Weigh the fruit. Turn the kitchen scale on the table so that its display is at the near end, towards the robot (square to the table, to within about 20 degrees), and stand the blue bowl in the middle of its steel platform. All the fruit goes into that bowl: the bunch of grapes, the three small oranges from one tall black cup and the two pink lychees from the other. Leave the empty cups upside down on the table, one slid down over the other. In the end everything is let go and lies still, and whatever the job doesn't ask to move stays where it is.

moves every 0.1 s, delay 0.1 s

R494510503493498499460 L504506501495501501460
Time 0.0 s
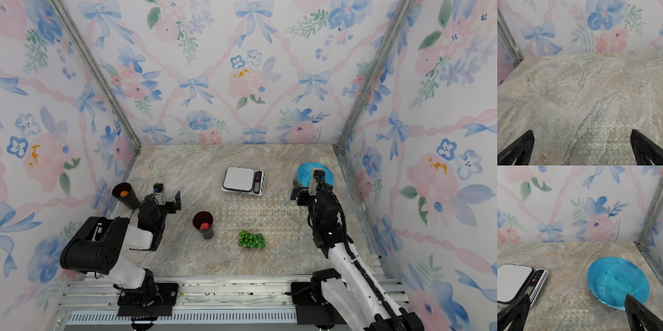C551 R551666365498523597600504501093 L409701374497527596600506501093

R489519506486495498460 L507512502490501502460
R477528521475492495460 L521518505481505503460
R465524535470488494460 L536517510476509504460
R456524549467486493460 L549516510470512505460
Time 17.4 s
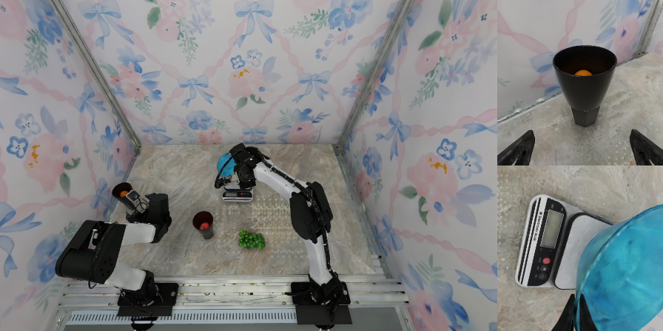C551 R488697385479590539471457585005 L380700358420529552555502583092

R503519494496501499495
R503517495496501499540
R504516496496501499540
R506516496496501498531
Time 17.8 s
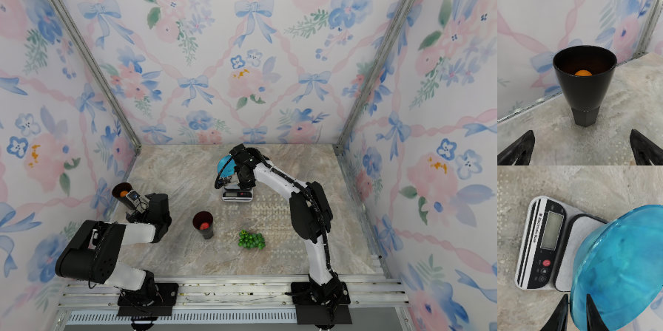C551 R488698385479590539472456585031 L380700358420529552555502583092

R506517495495501498506
R507517495495501498500
R507517495495501498500
R506517494495501498500
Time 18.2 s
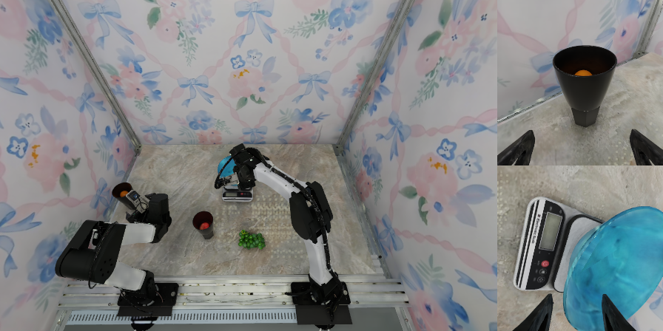C551 R488698385478590539472456585048 L380700358420529552555502583092

R505515495496501498500
R504511497497501498500
R502505499
hold
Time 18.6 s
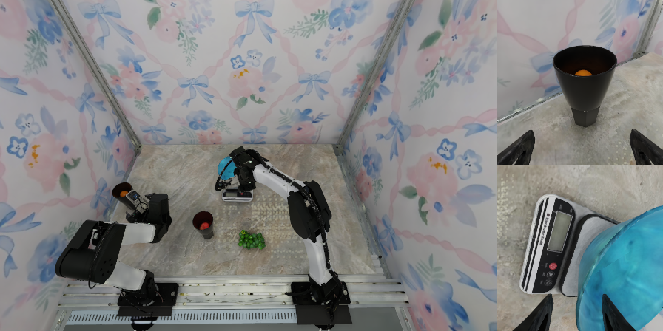C551 R489702384480591536471460587048 L380700358420529552555502583092

hold
hold
hold
hold
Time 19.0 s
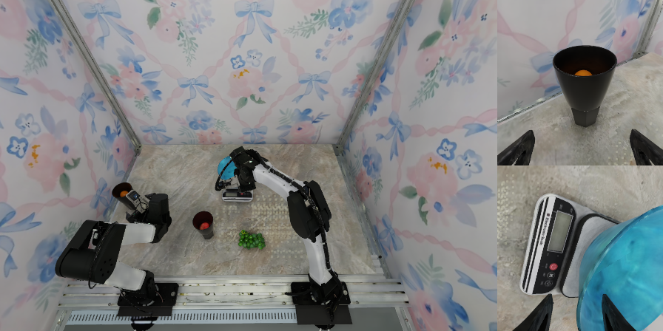C551 R489702384480591535471460587048 L380700358420529552555502583092

hold
hold
hold
R500498501
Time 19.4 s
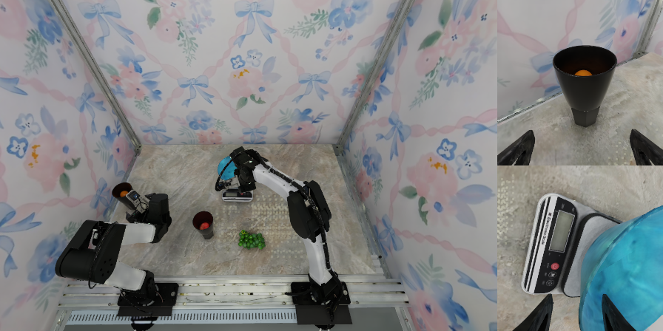C551 R489703384481592535471461587048 L380700358420529552555502583092

R500498501
R504490494499500499535 L499497510503502499500
R509483487497500498535 L499494520505503499500
R510466483498500499518 L489494529506504499500
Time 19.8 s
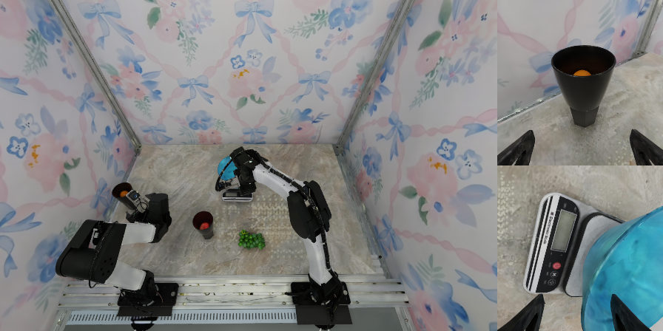C551 R490703383482592533471463588074 L380701359420529553556502583092

R509448483 L479496533506504500500
R501435487506504509500 L469500529504503501500
R495430490510507516500 L467501528503503501500
R495435482510518530500 L470502522501502501500
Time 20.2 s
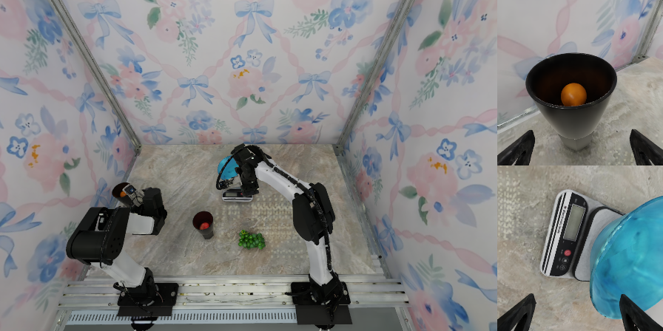C551 R492694379482593532473464589083 L372703366420529553556500583092

R496445473509526541500 L474504518500502501500
R502458462506532548500 L484503511500501501460
R503459463506535553500 L491501505500501500460
R505461464506535556500 L497497503502501500460
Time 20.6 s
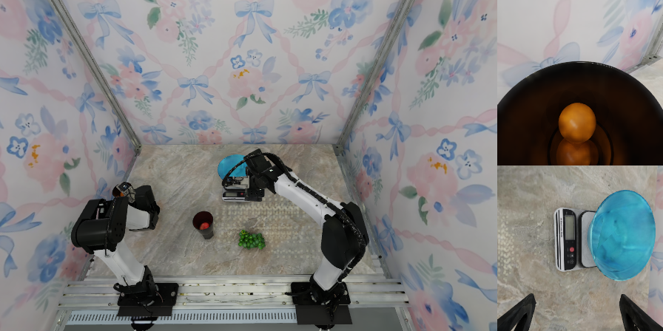C551 R497684367466583544510457590083 L364705370420530552555502584071

R507463464506534558500 L498496502502501500460
R510468463505531558500 L498496502502501500460
R512470462505528558500 L498496502502501500460
R509472471505522551500 L498496500499501500490
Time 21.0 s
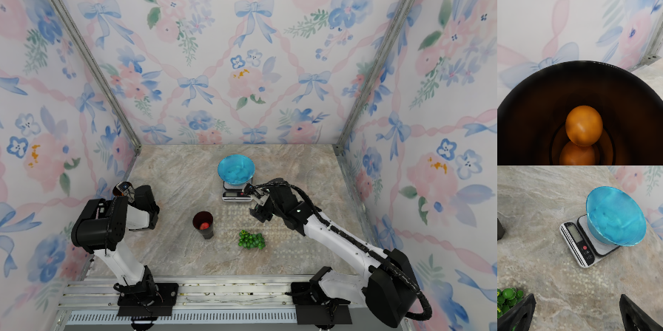C551 R504682350450563560557472577083 L364705371420530552555502583069

R507472480505517544500 L499496498496500500490
R501472495505512532500 L500485497495500500490
R498476502505508521500 L501475495494500500490
R496478505506504513500 L512463500498502499490
